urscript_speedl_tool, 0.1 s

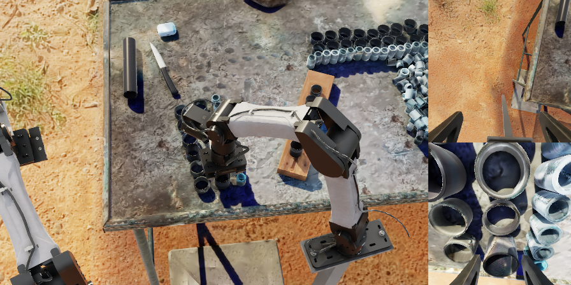R 23 1215 642, -1 100 0, 97 1 25, 50. L -403 959 550, -14 89 44, 95 0 31, 92. Camera 1255, 0 86 52, 100 0 0

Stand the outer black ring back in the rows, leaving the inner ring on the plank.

speedl(in_tool([0.017, -0.018, -0.137, 0.27, 0.29, -0.03]), a=5) # right
rq_move(118) # right
speedl(in_tool([0.000, 0.000, 0.000, 0.00, 0.00, 0.00]), a=5) # left
rq_move(0) # left
